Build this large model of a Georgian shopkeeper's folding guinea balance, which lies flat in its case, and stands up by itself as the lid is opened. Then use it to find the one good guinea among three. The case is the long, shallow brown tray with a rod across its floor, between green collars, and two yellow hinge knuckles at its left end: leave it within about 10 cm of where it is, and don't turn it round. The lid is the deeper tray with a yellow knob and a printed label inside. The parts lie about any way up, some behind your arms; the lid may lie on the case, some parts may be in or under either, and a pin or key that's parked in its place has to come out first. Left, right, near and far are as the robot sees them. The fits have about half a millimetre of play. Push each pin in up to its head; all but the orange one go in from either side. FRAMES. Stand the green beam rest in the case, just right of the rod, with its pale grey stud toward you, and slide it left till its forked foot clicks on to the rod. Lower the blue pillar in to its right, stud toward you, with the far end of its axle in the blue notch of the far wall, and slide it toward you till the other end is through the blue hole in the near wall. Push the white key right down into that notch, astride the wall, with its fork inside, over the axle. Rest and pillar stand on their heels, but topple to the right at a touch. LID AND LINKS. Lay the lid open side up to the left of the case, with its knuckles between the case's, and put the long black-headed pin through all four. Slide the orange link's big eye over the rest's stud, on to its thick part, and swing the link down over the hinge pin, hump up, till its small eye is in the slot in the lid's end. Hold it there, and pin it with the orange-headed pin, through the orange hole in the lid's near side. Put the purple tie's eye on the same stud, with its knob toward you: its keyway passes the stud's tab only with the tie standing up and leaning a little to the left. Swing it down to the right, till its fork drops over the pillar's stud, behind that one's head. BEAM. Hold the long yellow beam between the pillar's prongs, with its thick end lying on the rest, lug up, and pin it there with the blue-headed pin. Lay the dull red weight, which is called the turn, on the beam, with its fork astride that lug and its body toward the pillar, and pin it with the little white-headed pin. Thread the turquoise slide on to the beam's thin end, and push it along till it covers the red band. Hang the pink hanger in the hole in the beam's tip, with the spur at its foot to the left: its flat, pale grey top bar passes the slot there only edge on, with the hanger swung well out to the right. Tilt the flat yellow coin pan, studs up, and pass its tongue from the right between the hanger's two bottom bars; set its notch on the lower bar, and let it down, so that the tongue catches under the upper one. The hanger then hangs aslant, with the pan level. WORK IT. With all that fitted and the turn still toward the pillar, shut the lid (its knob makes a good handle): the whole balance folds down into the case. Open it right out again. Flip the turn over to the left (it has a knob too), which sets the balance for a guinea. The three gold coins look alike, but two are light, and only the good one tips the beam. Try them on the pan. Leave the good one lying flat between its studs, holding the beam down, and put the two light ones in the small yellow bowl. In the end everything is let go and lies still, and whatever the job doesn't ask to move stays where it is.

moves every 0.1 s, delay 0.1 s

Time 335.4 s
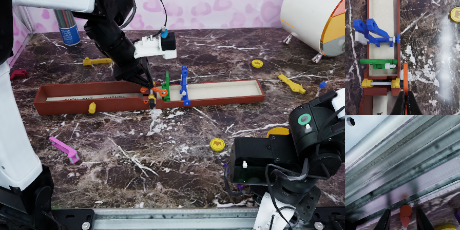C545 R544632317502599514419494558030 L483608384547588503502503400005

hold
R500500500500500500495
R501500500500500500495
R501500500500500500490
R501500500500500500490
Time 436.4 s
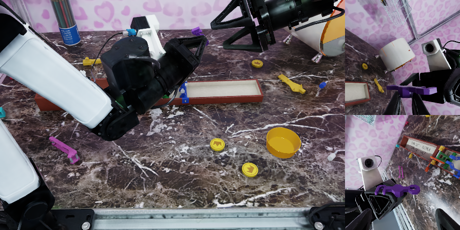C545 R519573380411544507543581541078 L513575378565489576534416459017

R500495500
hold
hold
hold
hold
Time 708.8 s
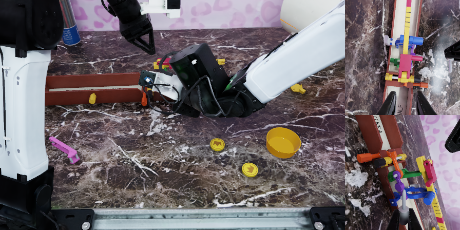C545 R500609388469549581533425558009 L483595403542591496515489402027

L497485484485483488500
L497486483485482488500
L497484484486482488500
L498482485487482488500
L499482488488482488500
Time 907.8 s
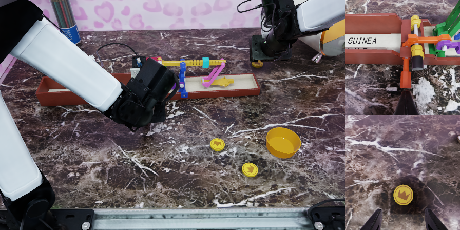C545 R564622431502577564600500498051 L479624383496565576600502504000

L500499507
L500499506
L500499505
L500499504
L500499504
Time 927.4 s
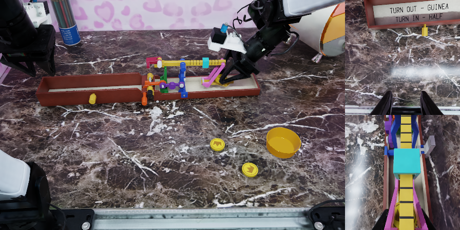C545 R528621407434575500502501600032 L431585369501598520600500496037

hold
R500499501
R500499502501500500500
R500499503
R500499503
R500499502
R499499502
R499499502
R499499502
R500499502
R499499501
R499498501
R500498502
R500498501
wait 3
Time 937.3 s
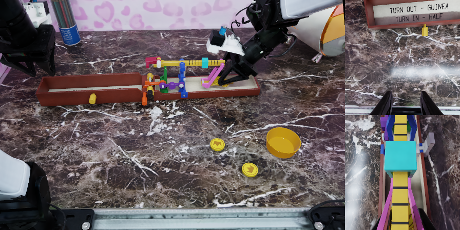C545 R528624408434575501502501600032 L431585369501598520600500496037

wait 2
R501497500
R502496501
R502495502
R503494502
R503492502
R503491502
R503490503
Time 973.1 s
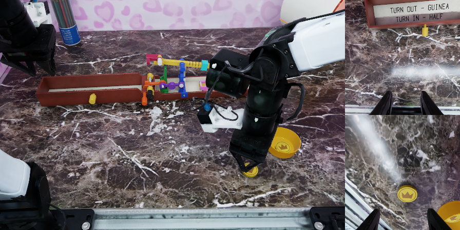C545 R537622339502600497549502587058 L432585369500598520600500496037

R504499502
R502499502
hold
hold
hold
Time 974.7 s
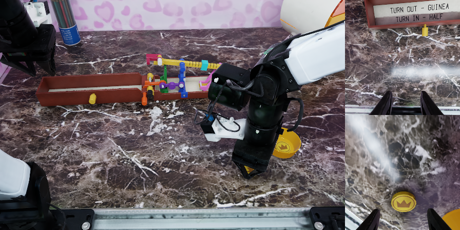C545 R539628340503600499549499587058 L432585369500598520600500496037

R497512502
R497511502
R496509502
R496507502
R497505502
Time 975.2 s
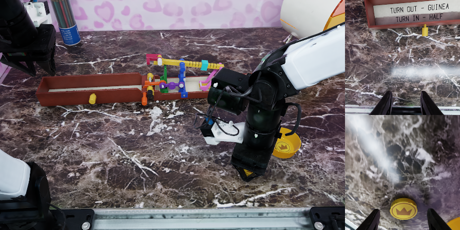C545 R539631340503600499549499587058 L432585369500598520600500496037

R497505502
R498505501
R498504501
R499502501
hold
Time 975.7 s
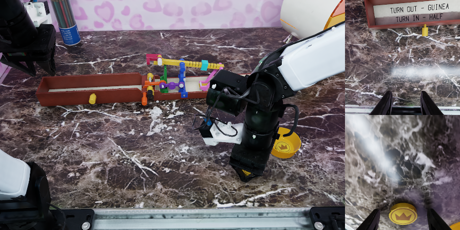C545 R538632340503600499549499587058 L432585369500598520600500496037

hold
hold
R500500499500500500495
R500500499500500500495
R500500499500500500490
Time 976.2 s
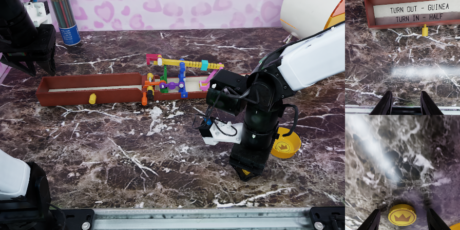C545 R538632340503600499549499587054 L432585369500598520600500496037

R500500499500500500490
R500500499500500500490
R500500500500500500490
R500500500500500500490
R500500500500501500490
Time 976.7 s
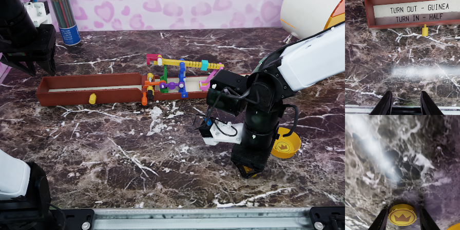C545 R538632340503600499549499587035 L432585369500598520600500496037

R500500500500500500490
R500500500500500500490
R500500500500500500495
R500500500500500500495
R500500500500500500495
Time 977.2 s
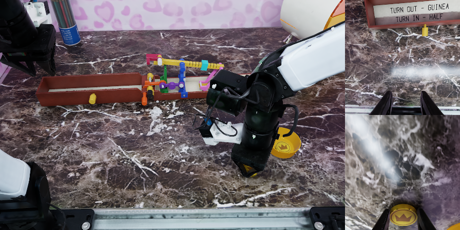C545 R538632340503600499549499587032 L432585369500598520600500496037

R500500500500500500505
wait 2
R499487500
R499473499
R502458503500503501500
R505446507501506502500
R516458512501512501500
R528475515499518499500
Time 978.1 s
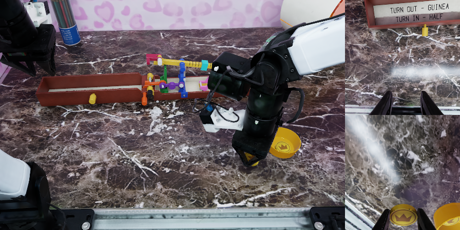C545 R538620343500600501554499584032 L432585369500598520600500496037

R535490516498521497500
R534494517498522498500
R530494516500520500500
R526494513500518500500
R521495511500515500500
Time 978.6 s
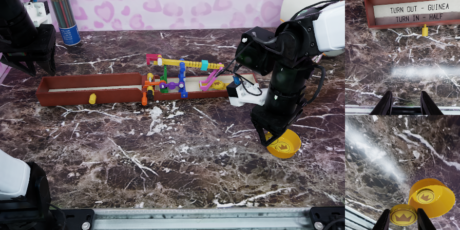C545 R551618351502600499576499565032 L432585369500598520600500496037

R513496506500509500500
R511496504500507500500
R510496504500506500500
R510496504500507500500
R510496504500507500500
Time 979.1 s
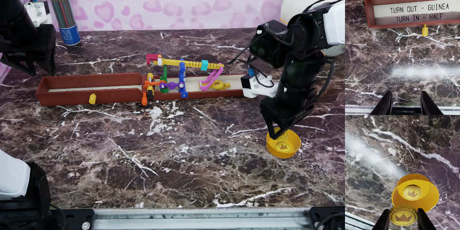C545 R556618354502600499583499556032 L432585369500598520600500496037

R509495503500506500500
R509495504500506500500
R509495504500506500500
R506495503501505500500
R503495501
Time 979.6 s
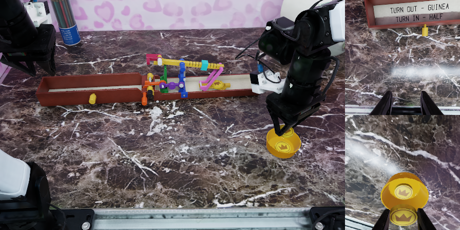C545 R559618356503600498587499549032 L432585369500598520600500496037

R501495500
R501495500
R501495500
R501495500
R501496500
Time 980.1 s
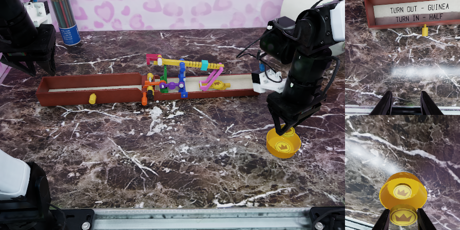C545 R560618356503600499588498548032 L432585369500598520600500496037

R501496501
R500497501
hold
R499499502
R499499502
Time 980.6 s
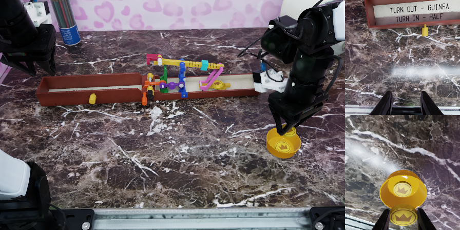C545 R560617355502600499588498548032 L432585369500598520600500496037

R499499502
R499499502
R499499502
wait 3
R500508501499499500500
R500516500
R500516500
R501522498
R501523497
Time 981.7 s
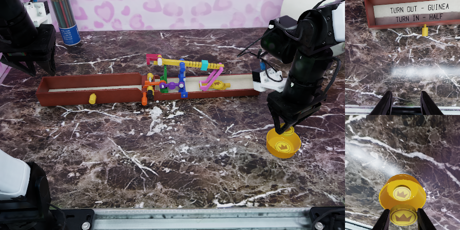C545 R559619356502600500588498548032 L432585369500598520600500496037

R502521497
R501520497
R501518497
R502519496
R502519495497499499500
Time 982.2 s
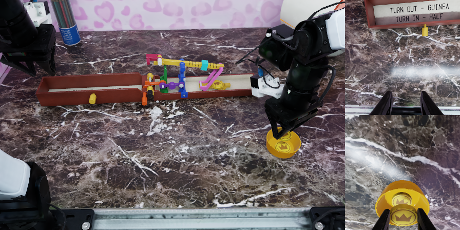C545 R559624357502600500588498548032 L432585369500598520600500496037

R502519495497499499500
R502519496
R502517495
R502514495
R502512495
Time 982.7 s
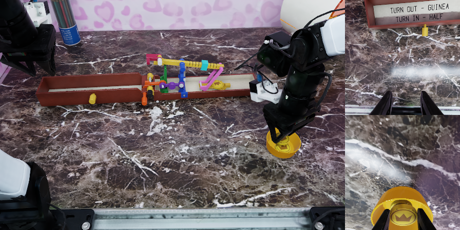C545 R559627357502600500588498547032 L432585369500598520600500496037

R502510494498499499514
R503510493497499499508
R503510493497499499500
R503509493497499499500
R502508494497499499500
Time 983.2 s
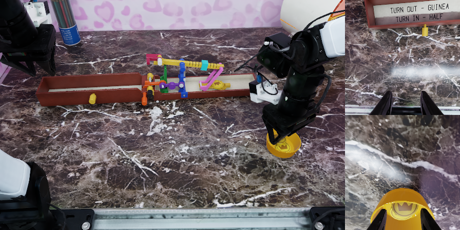C545 R560628356502600500588498547041 L432585369500598520600500496037

R501505496
R500502498
hold
hold
hold
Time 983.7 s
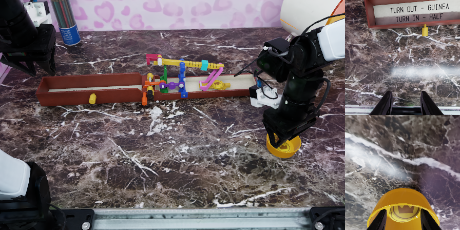C545 R560629355502600498588499548041 L432585369500598520600500496037

hold
R500487500
R499475500
R504461503501502500500
R507450507503504501500
R522447510505511501500
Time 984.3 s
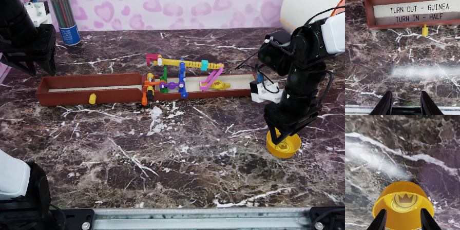C545 R560622357501600500588499547041 L432585369500598520600500496037

R536449511506516501500
R544450512506520501500
R545450514507520501500
R543450515507519501500
R542450515508519501500
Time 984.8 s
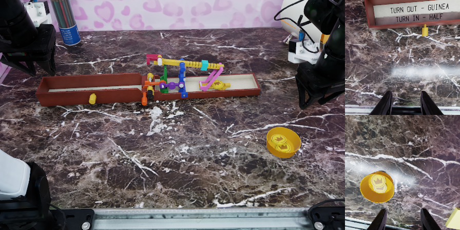C545 R576603365500600510598498521041 L432585369500598520600500496037

R541450515508519501500
R541450515508519501500
R526464509506512501500
R511480502502505501500
R500495497
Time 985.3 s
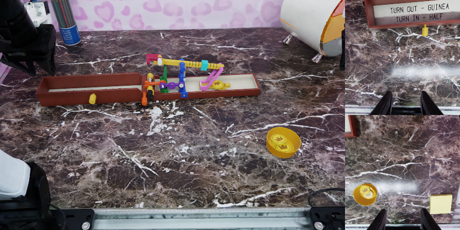C545 R591588371502598520600498497041 L432585369500598520600500496037

R498497498
R499496500
R499495502
R499495502
R499496503
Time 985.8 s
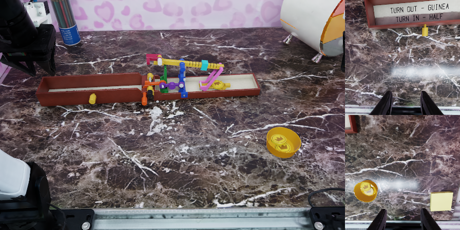C545 R591588370501598518600499498041 L432585369500598520600500496037

R499498501
hold
hold
hold
hold
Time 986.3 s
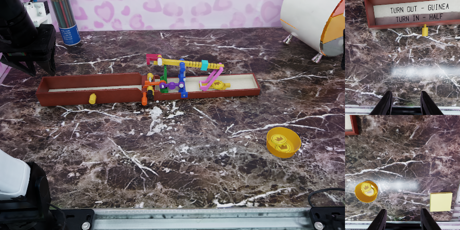C545 R590587370501598518600499498041 L432585369500598520600500496037

hold
hold
hold
hold
hold
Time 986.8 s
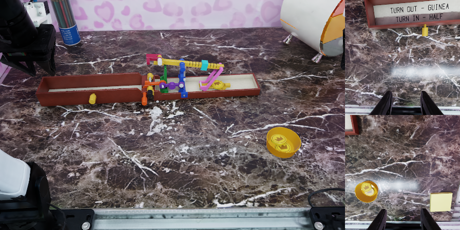C545 R590587370501598519600499498041 L432585369500598520600500496037

hold
hold
hold
hold
hold
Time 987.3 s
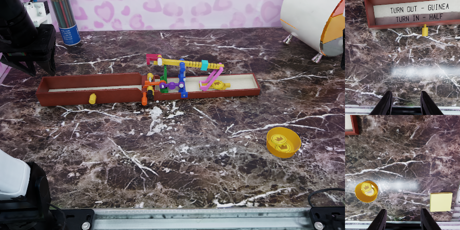C545 R590587370501598519600499498041 L432585369500598520600500496037

done
